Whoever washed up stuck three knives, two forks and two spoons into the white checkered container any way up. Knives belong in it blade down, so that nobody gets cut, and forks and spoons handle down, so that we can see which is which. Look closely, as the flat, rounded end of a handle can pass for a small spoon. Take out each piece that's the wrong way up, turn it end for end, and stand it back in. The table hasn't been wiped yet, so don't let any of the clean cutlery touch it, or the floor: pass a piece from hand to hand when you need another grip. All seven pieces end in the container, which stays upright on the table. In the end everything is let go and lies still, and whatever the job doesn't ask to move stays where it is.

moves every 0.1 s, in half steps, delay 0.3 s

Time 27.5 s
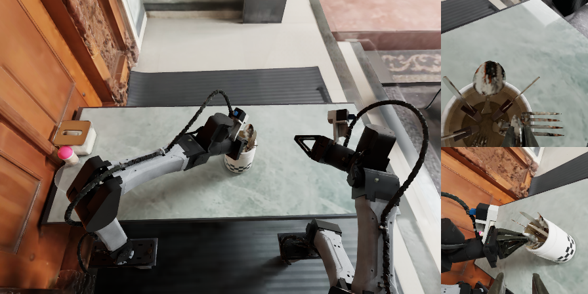C559 R554642344433534566564571528026 L522673360567559546569473433010

L496506500
L496506500
L496506500
R474504513499502490500 L486478498498500502500
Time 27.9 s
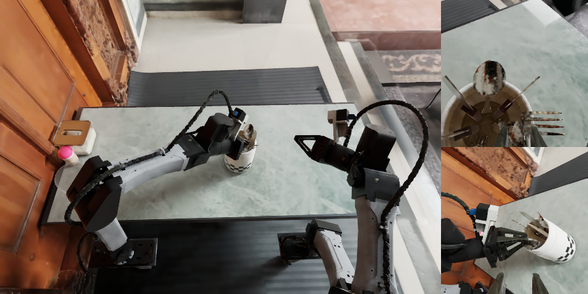C559 R554642344433534566564571528026 L522673360567559546570473433021

R447508526500502480500 L476450497498502502500
R450506529502502478500 L478444498
R457504541505512474500 L474430497497500490500
R462500550507520473500 L473434493494498483500
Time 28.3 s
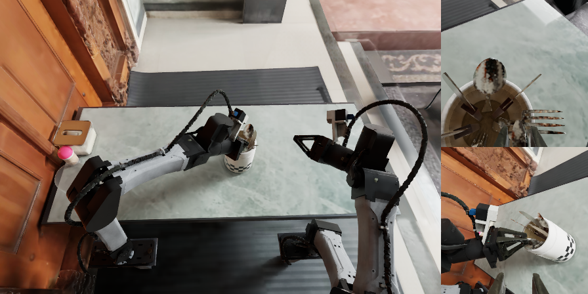C559 R551643344433536564565571528026 L521674360566560545570473434021

R440494546508514469500 L471444487488496481500
R440492548508514465500 L469440486487494472500
R446496548508516463500 L467438486486494464500
R457500541508516465500 L471440489488494462500
